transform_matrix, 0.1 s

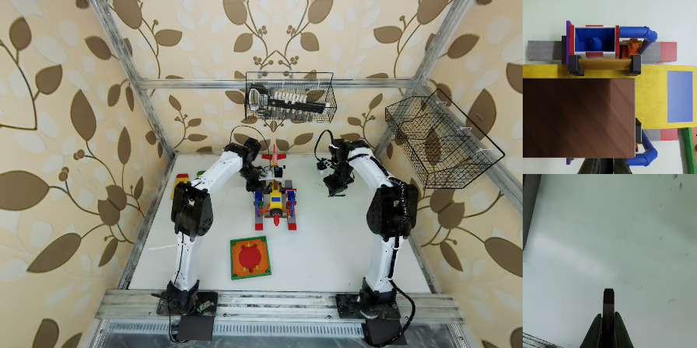R 385 -237 133, -4 6 -100, 48 -87 -7, 9. L 392 45 148, 0 -43 -90, -100 -2 1, 9. Camera -124 31 871, 64 3 -77, 2 -100 -2
right matrix: 0.876 0.480 -0.039 0.385 0.481 -0.875 0.056 -0.237 -0.007 -0.068 -0.998 0.133; gripper: 0.009
left matrix: 0.024 -1.000 0.002 0.392 -0.901 -0.023 -0.434 0.045 0.434 0.008 -0.901 0.148; gripper: 0.009

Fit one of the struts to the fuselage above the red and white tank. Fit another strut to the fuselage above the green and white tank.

right matrix: 0.731 0.682 0.016 0.394 0.674 -0.725 0.142 -0.211 0.108 -0.093 -0.990 0.155; gripper: 0.000
left matrix: 0.024 -1.000 -0.002 0.392 -0.900 -0.021 -0.436 0.045 0.436 0.013 -0.900 0.145; gripper: 0.000
